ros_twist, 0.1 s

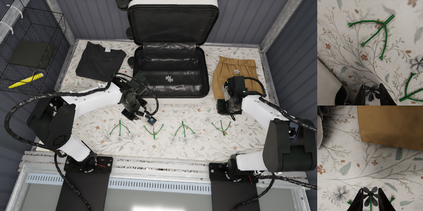R 280 -281 53, 31 1 -95, 3 -100 0, 22. L 218 103 70, 3 -23 -97, -81 57 -16, 21. Camera -144 1 862, 47 2 -88, 6 -100 0

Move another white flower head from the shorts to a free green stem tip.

right_twist: {linear: {x: -0.019, y: 0.008, z: -0.021}, angular: {x: 0.00, y: 0.00, z: 0.00}}
right_gripper: {position: 0.019}
left_twist: {linear: {x: -0.004, y: 0.003, z: -0.037}, angular: {x: 0.00, y: 0.00, z: 0.00}}
left_gripper: {position: 0.018}
